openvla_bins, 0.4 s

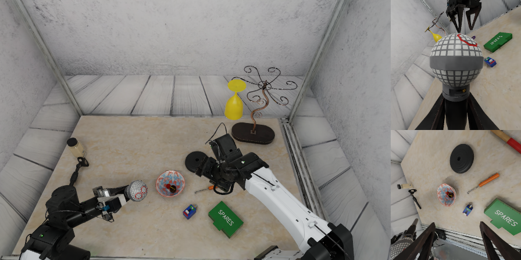R 41 161 778, -40 29 87, 82 54 19, 79. L -227 207 738, 75 -27 60, 33 94 0, 32. Camera 895, -1 -66 -75

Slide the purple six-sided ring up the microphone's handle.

160 128 146 135 145 117 190 128 128 128 128 128 128 45
